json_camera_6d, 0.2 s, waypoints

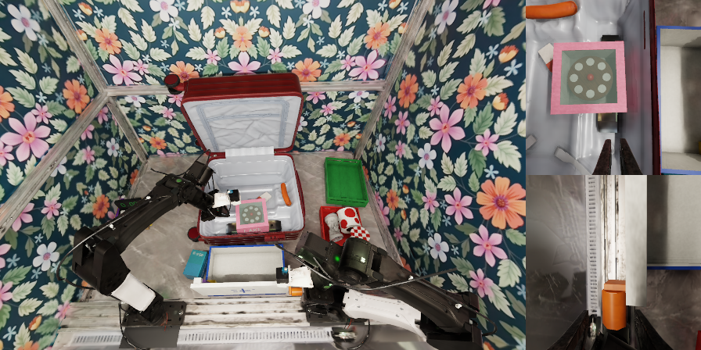R 112 328 635, -36 69 62, 0 -67 75, 44. L -132 141 820, 55 48 68, 8 78 -62, 8. Camera 897, -2 -64 -77
{"right": {"position": [0.112, 0.328, 0.635], "rotation": [-0.932, -0.273, -0.239, 0.004, -0.666, 0.746], "gripper": 0.044}, "left": {"position": [-0.132, 0.141, 0.820], "rotation": [0.830, -0.394, -0.394, 0.080, 0.784, -0.616], "gripper": 0.008}}

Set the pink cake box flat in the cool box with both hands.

{"right": {"position": [0.098, 0.299, 0.597], "rotation": [-0.855, -0.376, -0.357, -0.023, -0.660, 0.751], "gripper": 0.044}, "left": {"position": [-0.136, 0.135, 0.878], "rotation": [0.766, -0.459, -0.450, 0.091, 0.771, -0.630], "gripper": 0.000}}
